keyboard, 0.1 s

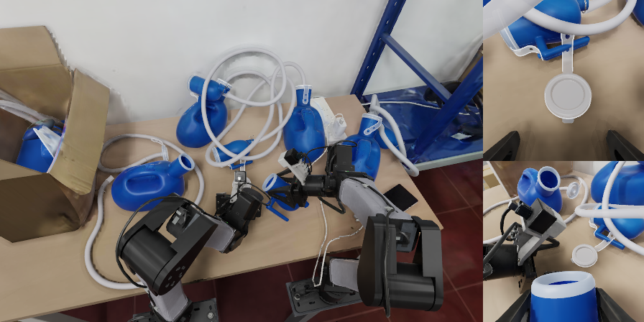R 97 666 414, -85 43 30, 39 15 91, 61. L -7 765 435, 3 56 83, 100 2 -4, 86. Camera 793, 0 80 60, 100 0 0

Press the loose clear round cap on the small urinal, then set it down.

R> x41 L> x1
